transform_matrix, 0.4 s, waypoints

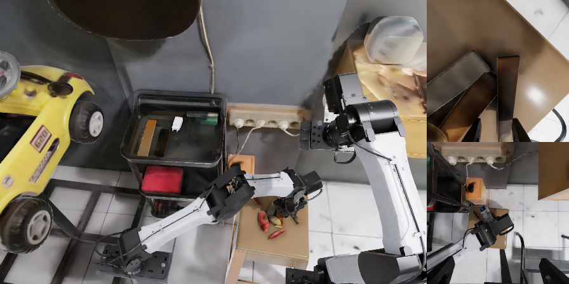R 271 -214 317, 48 1 -88, 3 -100 0, 95. L 289 -202 -136, 10 -12 -99, 54 -83 15, 34. Camera -215 -20 920, 60 11 -79, 13 -99 -3
right matrix: 0.875 0.027 0.483 0.271 0.026 -1.000 0.009 -0.214 0.483 0.005 -0.876 0.317; gripper: 0.095
left matrix: 0.836 0.541 0.096 0.289 0.549 -0.827 -0.119 -0.202 0.015 0.153 -0.988 -0.136; gripper: 0.034

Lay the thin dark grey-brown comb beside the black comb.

left matrix: 0.836 0.539 0.103 0.295 0.549 -0.824 -0.143 -0.208 0.008 0.176 -0.984 -0.146; gripper: 0.035
